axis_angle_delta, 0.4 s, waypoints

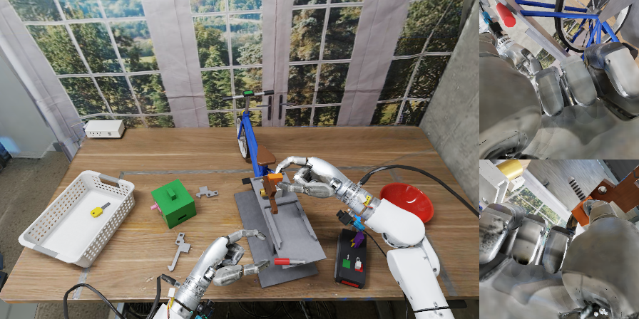R 497 -30 314, -19 97 -15, -98 -20 -4, 12, tips -33 -155 235, -33 -176 236, -11 -149 138, 9 -149 135, 27 -154 126. L 366 1 210, 14 -99 -11, 99 14 -4, 51, tips -58 137 235, -57 197 234, -27 152 133, -6 155 129, 17 164 122. Camera 30 38 850, 70 4 -71, 5 -100 0

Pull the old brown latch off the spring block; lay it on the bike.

right position: 0.0 0.0 0.1; rotation: 0.81 0.51 0.31 0.1; gripper: 0.0; index: 0.0 0.0 0.0
left position: 8.3 3.9 7.0; rotation: -0.92 -0.22 0.32 18.6; gripper: 5.6
